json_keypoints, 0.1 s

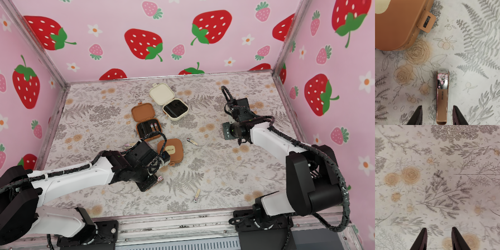R 331 -243 92, 52 5 -85, 9 -100 0, 29. L 168 86 51, 18 -25 -95, -84 -54 -2, 34. Camera -136 -45 849, 56 -2 -83, -7 -100 -2
{"right": {"points": [268.7, -249.2, 194.0, 329.1, -218.8, 91.9, 333.7, -268.1, 91.9]}, "left": {"points": [146.7, 115.6, 165.1, 145.0, 71.4, 50.3, 190.8, 100.4, 51.3]}}

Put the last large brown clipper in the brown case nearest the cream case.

{"right": {"points": [268.6, -249.4, 193.9, 328.9, -218.8, 91.7, 333.6, -268.4, 91.7]}, "left": {"points": [147.1, 112.9, 157.9, 141.6, 68.9, 43.0, 188.5, 97.5, 43.0]}}
